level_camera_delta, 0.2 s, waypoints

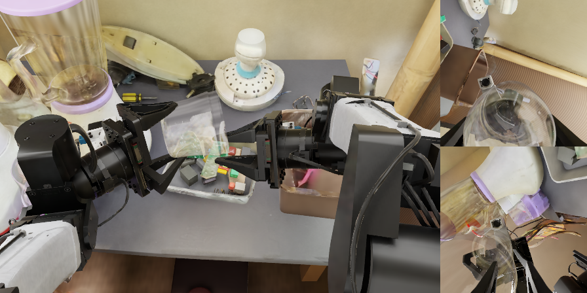R 3 479 373, -95 25 19, 10 81 -58, 33. L -67 447 380, 75 10 65, -14 -94 31, 82. Camera 665, 0 78 62, 100 0 0

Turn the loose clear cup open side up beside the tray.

R498498499502501500494 L500500500500500500494
